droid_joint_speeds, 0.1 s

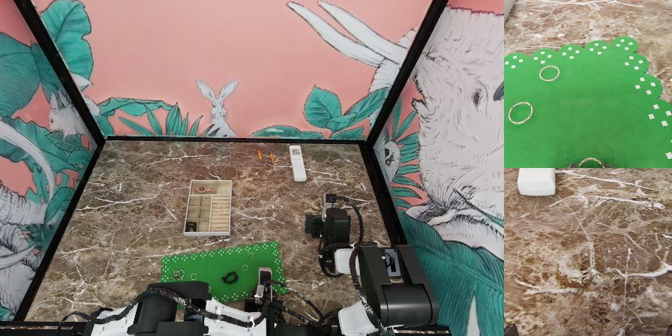R joints 3 86 19 34 8 0, 356 -312 57, 83 -10 -55, -7 -99 8, 91. L joints -94 134 83 -38 -62 -88, 144 -103 15, 88 -2 -48, -2 -100 -1, 18. Camera -111 -60 884, 63 -1 -78, 1 -100 2

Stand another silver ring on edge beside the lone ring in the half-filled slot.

[0.00, 0.00, 0.00, 0.00, 0.00, 0.00, 0.00, 0.00, -0.16, 0.08, -0.27, 0.07, 0.02, 0.85]
